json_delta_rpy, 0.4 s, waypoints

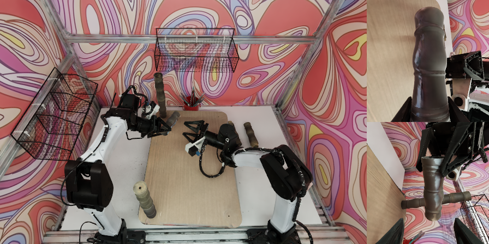R 396 35 220, 44 90 2, 13 -9 99, 65. L 377 125 237, 18 -78 -60, -19 -63 76, 42. Camera -112 61 894, 63 -2 -78, -2 -100 1

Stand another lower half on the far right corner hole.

{"right": {"position": {"x": -0.5, "y": 7.6, "z": 7.7}, "rotation": {"roll": 0.4, "pitch": -1.9, "yaw": 1.0}, "grip": 0.73}, "left": {"position": {"x": 0.9, "y": 0.4, "z": -0.5}, "rotation": {"roll": 0.0, "pitch": 0.0, "yaw": 0.3}, "grip": 0.40}}
